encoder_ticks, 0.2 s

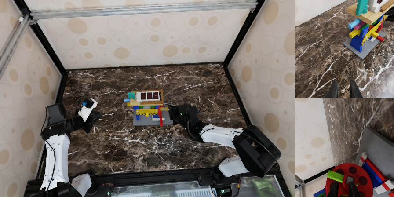R joints 34 84 30 26 9 106, 345 -108 105, 81 34 -47, -50 0 -86, 15. L joints 16 62 47 -40 50 48, 278 253 201, 57 -63 -53, -74 -67 0, 19. Camera -113 46 927, 54 -4 -84, -7 -100 0
2435,3002,2386,2343,2155,3250,15,2230,2754,2586,1589,2617,2591,19

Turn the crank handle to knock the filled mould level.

2418,3023,2426,2379,2128,3252,13,2230,2754,2586,1589,2617,2591,19
